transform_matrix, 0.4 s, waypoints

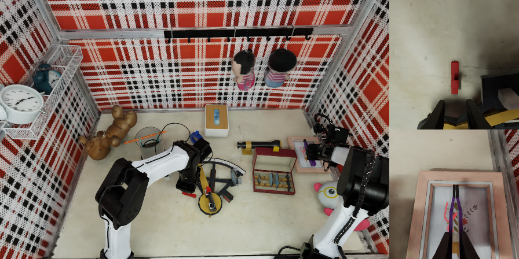R 446 -459 50, 62 0 -78, -1 -100 -1, 15. L 272 79 64, 0 1 -100, 94 -33 -1, 25. Camera -124 52 898, 64 0 -77, -1 -100 -1
right matrix: 0.784 -0.014 0.620 0.446 -0.015 -1.000 -0.003 -0.459 0.620 -0.007 -0.784 0.050; gripper: 0.015
left matrix: 0.329 0.944 -0.005 0.272 0.944 -0.329 0.013 0.079 0.010 -0.008 -1.000 0.064; gripper: 0.025

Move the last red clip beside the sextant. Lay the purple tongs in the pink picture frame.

right matrix: 0.785 -0.041 0.619 0.454 -0.023 -0.999 -0.038 -0.465 0.620 0.016 -0.785 0.049; gripper: 0.000
left matrix: 0.329 0.944 -0.005 0.272 0.944 -0.329 0.013 0.079 0.011 -0.009 -1.000 0.064
